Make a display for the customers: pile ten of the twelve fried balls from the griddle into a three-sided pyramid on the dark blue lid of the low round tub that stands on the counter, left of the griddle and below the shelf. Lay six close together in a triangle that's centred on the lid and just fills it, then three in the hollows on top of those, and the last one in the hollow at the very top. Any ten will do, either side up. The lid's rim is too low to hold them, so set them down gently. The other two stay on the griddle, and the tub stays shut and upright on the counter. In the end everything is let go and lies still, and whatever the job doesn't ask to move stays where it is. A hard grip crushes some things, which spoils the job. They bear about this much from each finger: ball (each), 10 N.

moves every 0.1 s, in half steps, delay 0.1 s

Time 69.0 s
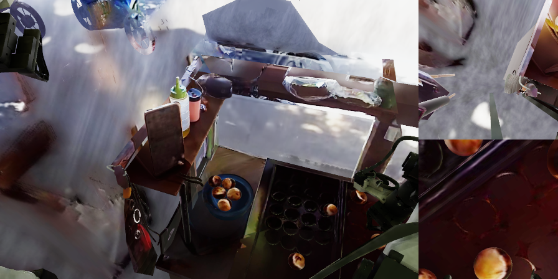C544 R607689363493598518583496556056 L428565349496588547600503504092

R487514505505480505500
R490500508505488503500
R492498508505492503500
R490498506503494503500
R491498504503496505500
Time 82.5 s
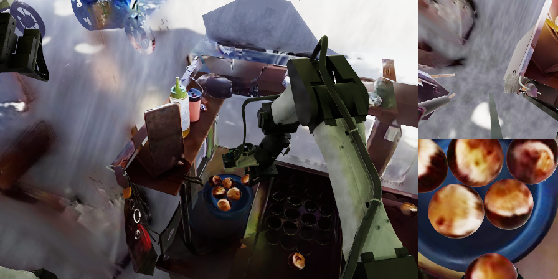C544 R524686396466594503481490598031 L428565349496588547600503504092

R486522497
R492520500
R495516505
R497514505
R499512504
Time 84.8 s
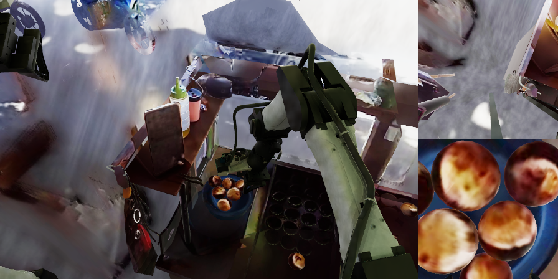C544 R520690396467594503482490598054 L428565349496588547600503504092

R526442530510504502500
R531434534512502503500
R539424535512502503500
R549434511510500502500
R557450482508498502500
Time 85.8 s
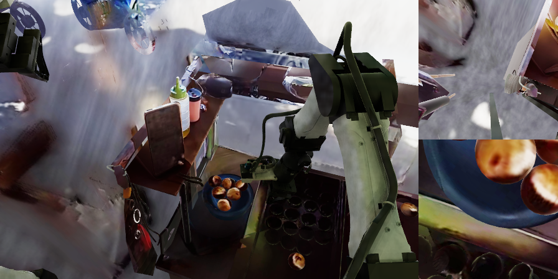C544 R538687384471595510506491599054 L428565349496588547600503504092

R541494509485638482500
R540490513489642485500
R543486518493646484500
R551486509499648487500
R556486504503650486500
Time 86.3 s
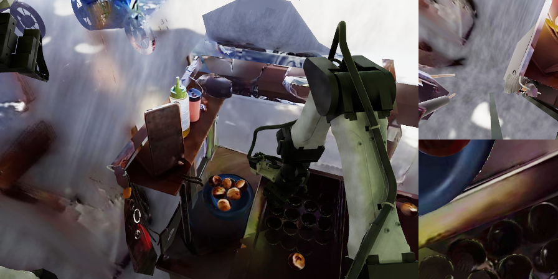C544 R544691382493599514576496565054 L428565349496588547600503504092

R566486490509650486500
R571486487516648483500
R577484474522646476500
R585482468525644471500
R592478457530640466500
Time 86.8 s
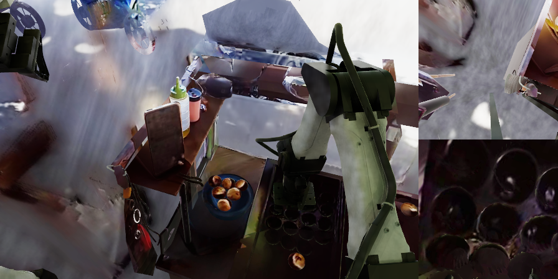C544 R554694373516598510597486482054 L428565349496588547600503504092

R595476452533638462500
R600474438536636459500
R604472429541634456500
R608470411544630448500
R613468400548628443500
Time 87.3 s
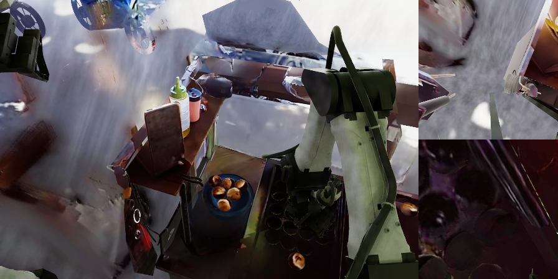C544 R568693358541591499549477416054 L428565349496588547600503504092

R607478407544614440500
R600490412540602439500
R582504436530574449500
R569512458521550460500
R548502486515528471500
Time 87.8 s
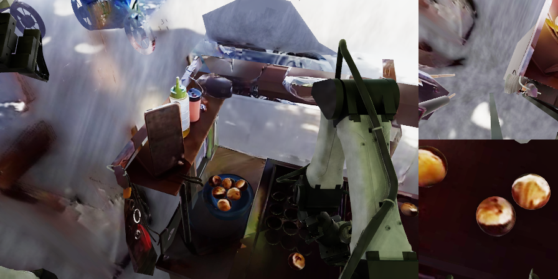C544 R583694340560578481484489402054 L428565349496588547600503504092

R533492507511514478500
R525484518510506484500
R521486517507502485500
R520486513505502487500
R518486512505502487500
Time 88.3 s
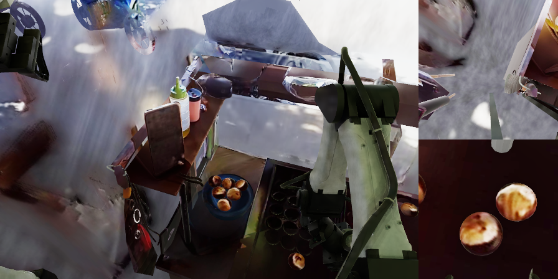C544 R586696338563575479475494403054 L428565349496588547600503504092

R516488512504502491500
R510492508504500493500
R507494506
R503496505
hold
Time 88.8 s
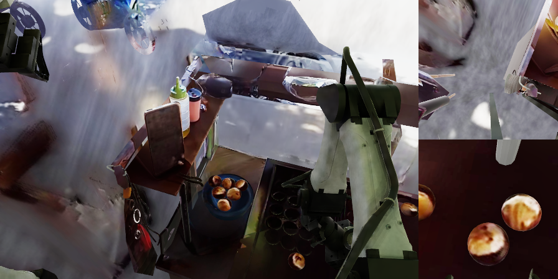C544 R588694339567571480474497403054 L428565349496588547600503504092

hold
hold
R508512500500498502505
R521524499498498502505
R529534488494498501500
R531542478489498502500
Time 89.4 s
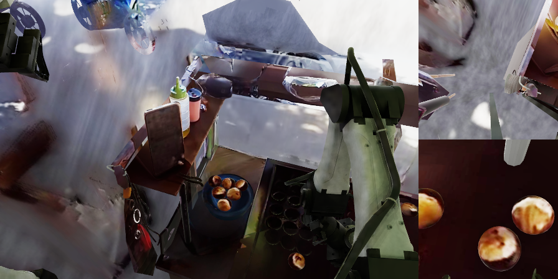C544 R590696341567572482473501404058 L428565349496588547600503504092

R528538477489496502500
R522532482489494502500
R516524485489494502500
R511520486491494502500
R505514489493496503500
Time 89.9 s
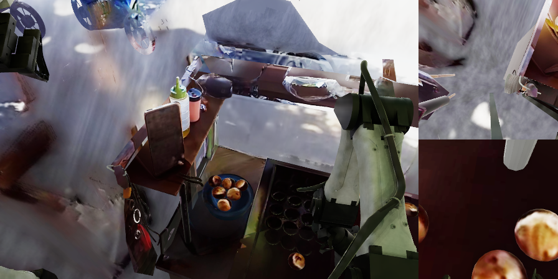C544 R596702339567572481473500404058 L428565349496588547600503504092

R501510488491496502500
R496510489491496502500
R496508489494498501500
R497508487494498501500
R497508487494498501500
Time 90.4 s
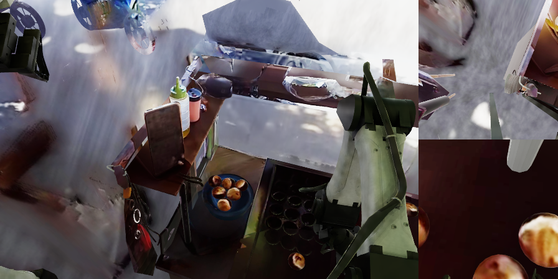C544 R596702339567572481473500404058 L428565349496588547600503504092

R496506489494498501500
R497504495
hold
hold
hold
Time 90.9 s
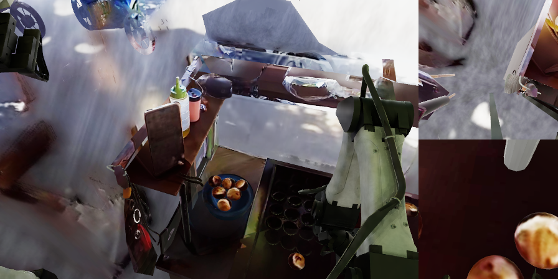C544 R596703339567572481474498404058 L428565349496588547600503504092

hold
hold
hold
hold
R500500498500500500495
R500500498500500500495
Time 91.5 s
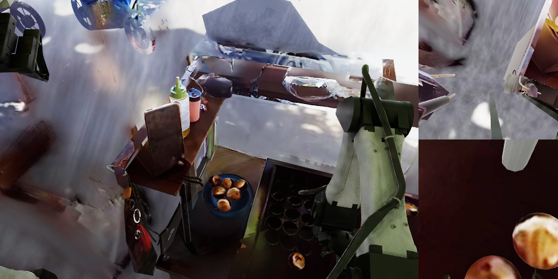C544 R596703338567572480474498404057 L428565349496588547600503504092

R500500500500500500495
R500500500500500500495
R500500500500500500495
R500500500500500500495
R500500500500500500495
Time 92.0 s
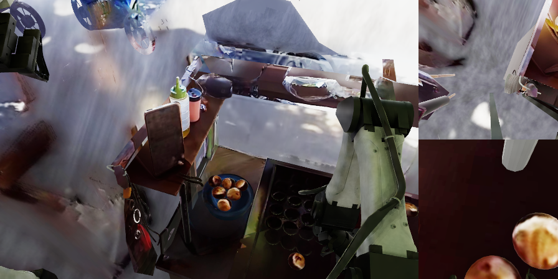C544 R596703338567572480474498404048 L428565349496588547600503504092

R500500500500500500495
R500500500500500500495
R500500500500500500495
R500500500500500500495
hold
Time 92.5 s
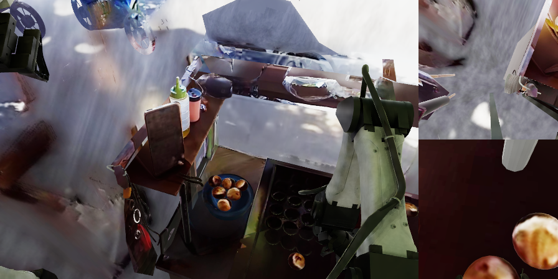C544 R596703338567572480474497404039 L428565349496588547600503504092

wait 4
R497472516506498499500
R491442533511498498500
R471418537510496500500
R454406543512496501500
R430430566508464512500
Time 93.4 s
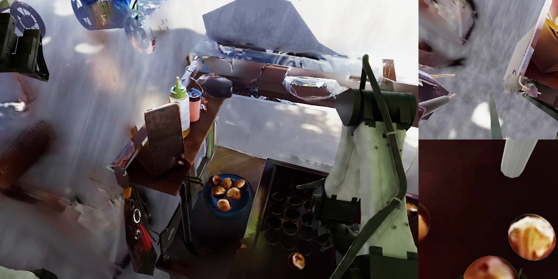C544 R594696339567571480476495403037 L428565349496588547600503504092

R414456583503436523500
R409484594491408533500
R412498599478392534500
R404502599473382531500
R391498603475372529500
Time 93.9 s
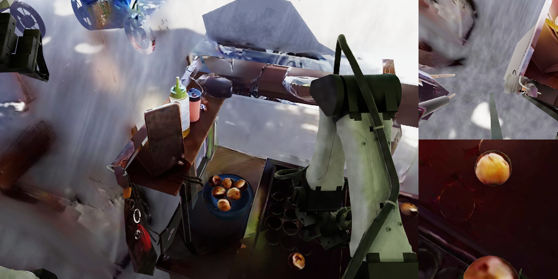C544 R580691353560580507522493403037 L428565349496588547600503504092

R370488606485368529500
R356480603492364529500
R338472593499364533500
R327466586506362536500
R329456579513362532500
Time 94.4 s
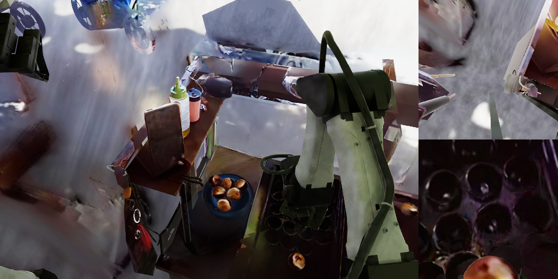C544 R558692370527590534585494447037 L428565349496588547600503504092

R332446573518362529500
R344436564528362521500
R356426556537362517500
R367424544546366514500
R372422541554370516500
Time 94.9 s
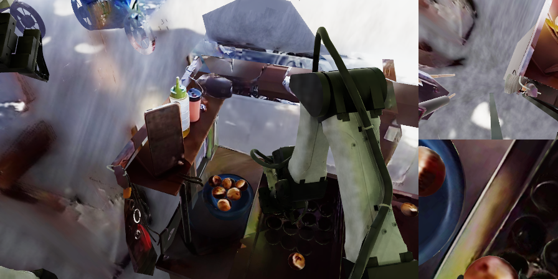C544 R536689377484589542597507524037 L428565349496588547600503504092

R374426550551390518500
R375436554545408518500
R391450549531436517500
R411470533517456514500
R440486511508474512500
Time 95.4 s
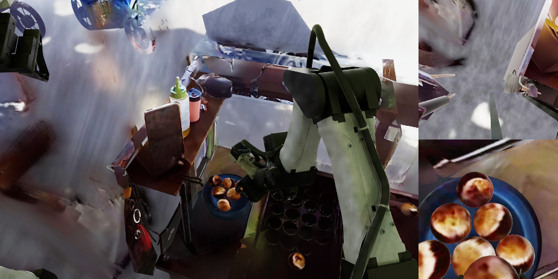C544 R518681388454577545569499572037 L428565349496588547600503504092

R461490500504484511500
R472490496502488511500
R476488499502490511500
R476486499502490511500
R476486499502490511500
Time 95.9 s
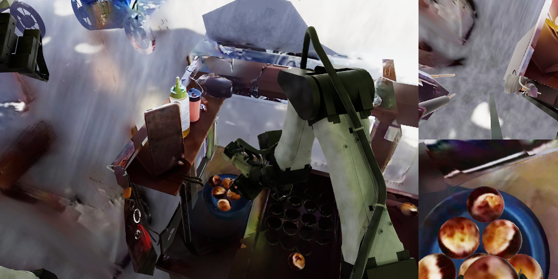C544 R515681389451576543565498576037 L428565349496588547600503504092

R480488500502492509500
R484490500501494506500
R491494502
R495496503
hold
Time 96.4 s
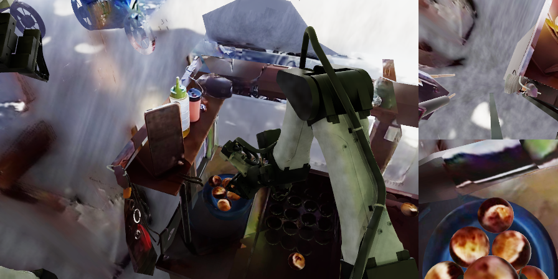C544 R512680389446573542562501578037 L428565349496588547600503504092

hold
hold
R490502508
R480506516
R470510522
R470518522
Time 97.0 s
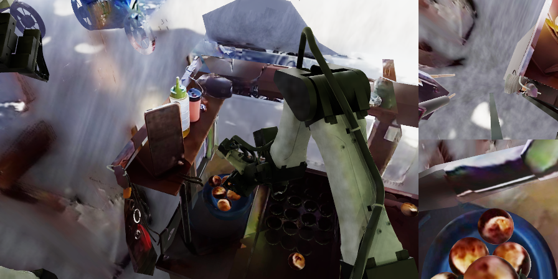C544 R509679391445572542561500580037 L428565349496588547600503504092

R480524518497506497500
R488524516497508497500
R495524511497508497500
R500524510497508497500
R500520508497506497500
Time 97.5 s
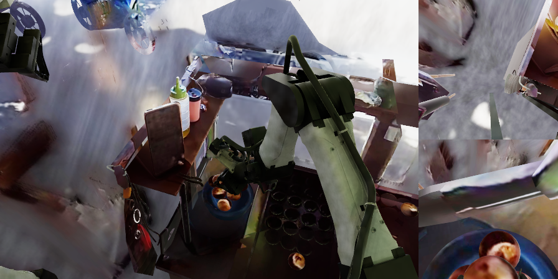C544 R504682394445572541560500580037 L428565349496588547600503504092

R503518507498506498500
R505512505498506498500
R506510501497506497500
R505508503498506498500
R505506503498506498500
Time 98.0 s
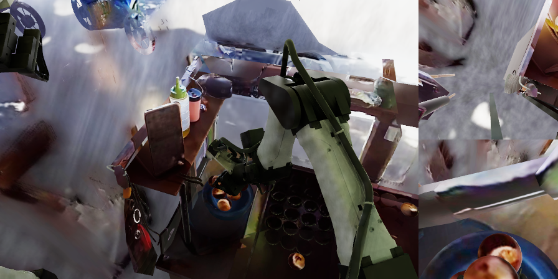C544 R503684394445573541560500580037 L428565349496588547600503504092

R505506503498506498500
R505506503
R504504501
R504504501
hold
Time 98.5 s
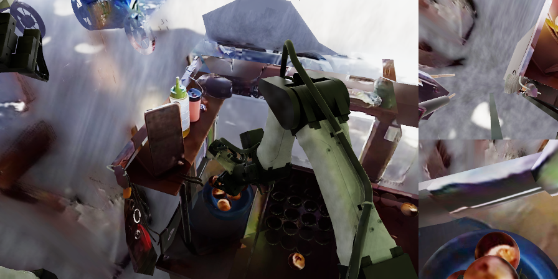C544 R504685395447573542562500579037 L428565349496588547600503504092

hold
hold
hold
hold
R500498500500500500522
R500498502500500500522
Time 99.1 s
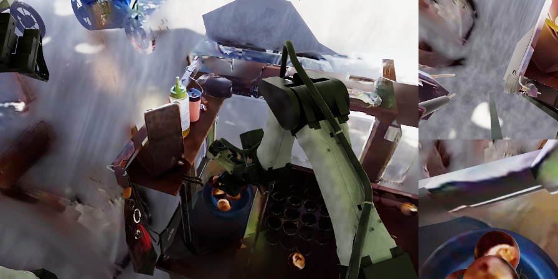C544 R504685395447574542562500578043 L428565349496588547600503504092

R500498500500500500511
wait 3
R509470514506502501500
R521440527512502503500
R527434518512502503500
R531428507510500502500
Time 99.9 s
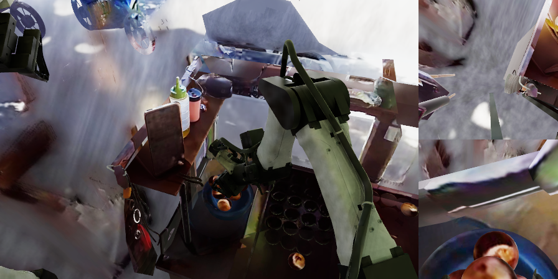C544 R504684395447573543563500578059 L428565349496588547600503504092

R543446481506500501500
R555464457
R584484429498512498500
R607494417495526495500
R622510423487560487500
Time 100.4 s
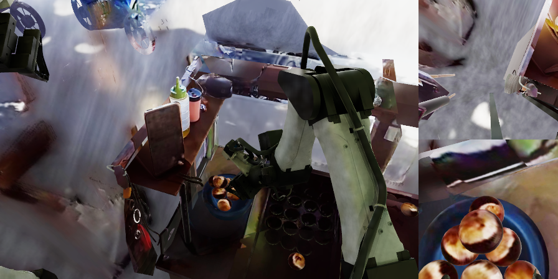C544 R516680387450574546567499574059 L428565349496588547600503504092

R629526437478590481500
R635534446472616479500
R643536448474630480500
R651532438481640483500
R655532420487644483500
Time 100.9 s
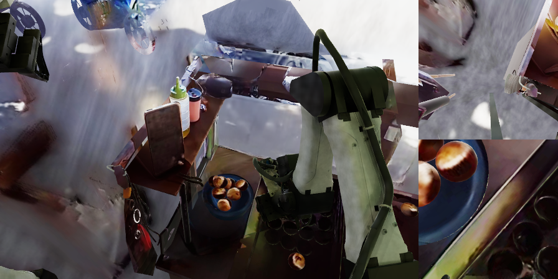C544 R539686373488585551597497526059 L428565349496588547600503504092

R659534392494646482500
R662528380502646480500
R660512372513644476500
R656500369520644476500
R649484363531640472500
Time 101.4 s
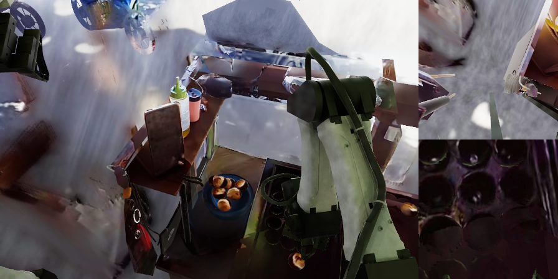C544 R564693355538586536582487445059 L428565349496588547600503504092

R642476360538638468500
R626480366535622465500
R614484382533606462500
R589498413523576468500
R566510443516550475500
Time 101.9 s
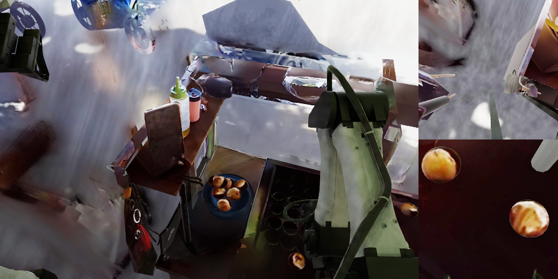C544 R586694332568573506517493402059 L428565349496588547600503504092

R541504474510526482500
R524494483503512486500
R515486487500506490500
R513486489500506492500
R511488486497506493500
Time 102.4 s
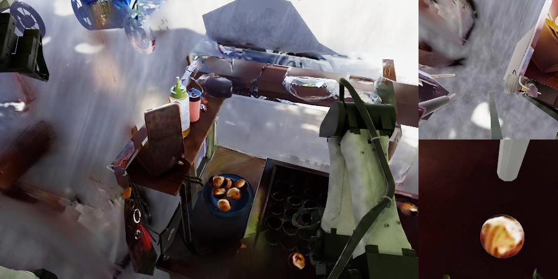C544 R592697329573568501503499400059 L428565349496588547600503504092

R511488486497504493500
R509490488497504493500
R505492489
R502494492
R500496492
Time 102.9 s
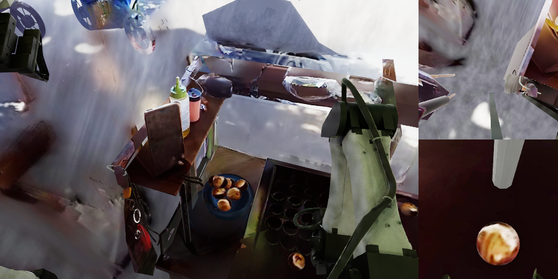C544 R593696328575566499500499400059 L428565349496588547600503504092

R499498494
R499500494
R498500498
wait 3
R508508500
R517518498502498502500
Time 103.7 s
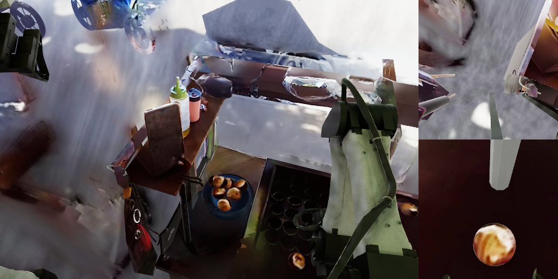C544 R593695327576565499500498400059 L428565349496588547600503504092

R528530494
R533542491493496505500
R531542499491492504500
R528538510493490503500
R520532513493490503500
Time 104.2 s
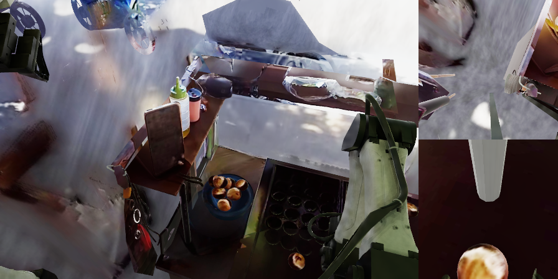C544 R600699325576565497496500400059 L428565349496588547600503504092

R513528513495490503500
R509520516499492504500
R503514515499492504500
R501512515502494502500
R501510515503494503500
